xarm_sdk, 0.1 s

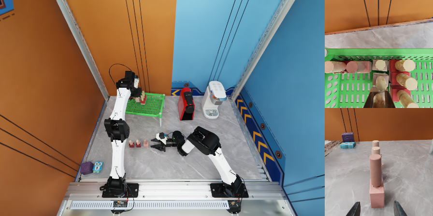R 272 138 39, 1 100 -9, 100 -1 -2, 41. L 577 256 207, 56 -9 -83, -15 -99 0, 14. Camera -124 66 892, 64 0 -77, 0 -100 -1
right.set_servo_cartesian([272.0, 137.9, 39.1, -166.3, -84.8, 75.8])
right.set_gripper_position(369)
left.set_servo_cartesian([577.5, 256.1, 207.1, 179.9, -34.3, -8.5])
left.set_gripper_position(124)

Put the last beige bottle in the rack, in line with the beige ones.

right.set_servo_cartesian([272.0, 137.9, 39.1, -166.4, -84.8, 75.9])
right.set_gripper_position(376)
left.set_servo_cartesian([578.6, 251.2, 188.9, 179.8, -32.8, -8.3])
left.set_gripper_position(0)
